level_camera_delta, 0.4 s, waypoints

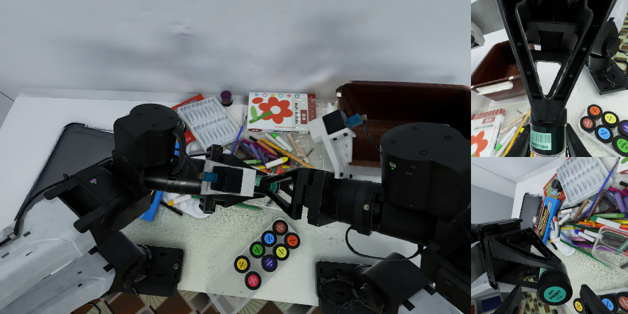R 48 353 90, -77 54 34, 61 77 17, 59. L 18 371 98, 94 33 -4, -14 26 -96, 32. Camera 557, -5 93 37, 100 5 0

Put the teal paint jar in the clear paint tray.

R492512501494497496467 L500500500499500501494
